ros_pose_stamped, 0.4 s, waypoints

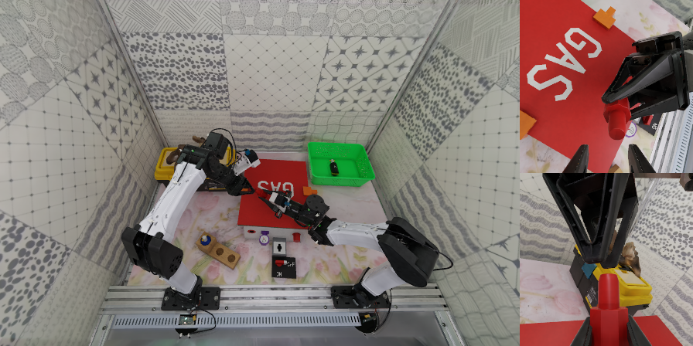R 286 47 249, 47 88 6, 77 -45 45, 25. L 287 102 291, 9 -67 -74, -86 -42 28, 34. Camera -132 80 886, 63 -2 -77, -1 -100 2
right_pose: {position: {x: 0.2857, y: 0.0475, z: 0.2485}, orientation: {x: -0.492, y: -0.477, z: -0.695, w: 0.220}}
right_gripper: {position: 0.0255}
left_pose: {position: {x: 0.2865, y: 0.1017, z: 0.2908}, orientation: {x: 0.815, y: -0.451, z: 0.215, w: 0.293}}
left_gripper: {position: 0.0338}

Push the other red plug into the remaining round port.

right_pose: {position: {x: 0.2608, y: 0.0528, z: 0.2485}, orientation: {x: -0.591, y: -0.410, z: -0.667, w: 0.193}}
right_gripper: {position: 0.0000}
left_pose: {position: {x: 0.2471, y: 0.1521, z: 0.2508}, orientation: {x: 0.863, y: -0.412, z: 0.185, w: 0.225}}
left_gripper: {position: 0.0337}
